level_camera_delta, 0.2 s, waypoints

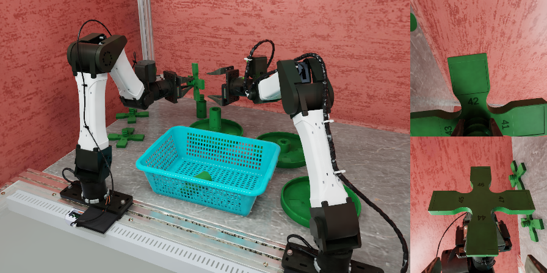R 18 411 1090, -80 14 58, 4 98 -18, 75. L -58 426 1150, 78 5 62, 1 -100 6, 23. Camera 618, 0 49 87, 100 1 0

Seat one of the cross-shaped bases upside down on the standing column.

R486503510499501500501 L500500500500500500477
